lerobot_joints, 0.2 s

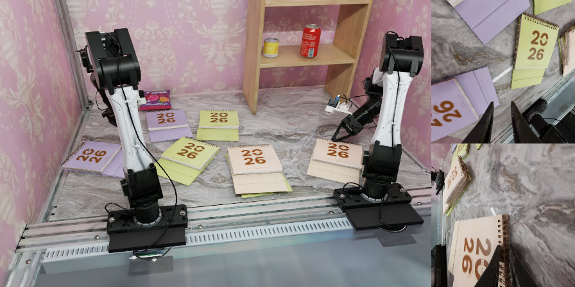R joints -25 124 74 -69 -39 -85, 291 -333 21, -5 73 -69, 73 -44 -52, 15. L joints 19 109 85 -80 19 51, 298 352 108, -11 -36 -93, -49 -79 37, 28. Camera -635 224 657, 83 -12 -55, -14 -99 0
{"right_j1.pos": -25.4, "right_j2.pos": 124.1, "right_j3.pos": 74.1, "right_j4.pos": -69.0, "right_j5.pos": -38.7, "right_j6.pos": -84.9, "right_grip.pos": 16, "left_j1.pos": 18.7, "left_j2.pos": 108.6, "left_j3.pos": 84.5, "left_j4.pos": -79.8, "left_j5.pos": 18.9, "left_j6.pos": 51.3, "left_grip.pos": 29}

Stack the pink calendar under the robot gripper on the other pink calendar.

{"right_j1.pos": -26.2, "right_j2.pos": 124.8, "right_j3.pos": 75.6, "right_j4.pos": -72.5, "right_j5.pos": -40.0, "right_j6.pos": -86.2, "right_grip.pos": 0, "left_j1.pos": 18.7, "left_j2.pos": 108.6, "left_j3.pos": 84.5, "left_j4.pos": -79.8, "left_j5.pos": 18.9, "left_j6.pos": 51.3, "left_grip.pos": 30}
